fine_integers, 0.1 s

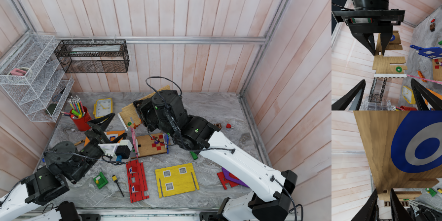R 282 25 410, 70 64 -32, -20 -25 -95, 25. L 223 94 374, 84 -53 -3, -20 -25 -95, 93. Camera -124 -62 877, 64 -1 -77, -1 -100 0
28175,2505,40963,-17960,7385,-5908,2453,22256,9436,37409,-12223,15534,-18019,9290

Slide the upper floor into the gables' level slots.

28007,2349,41183,-17910,7377,-5906,1326,22256,9436,37408,-12240,15536,-17992,9359
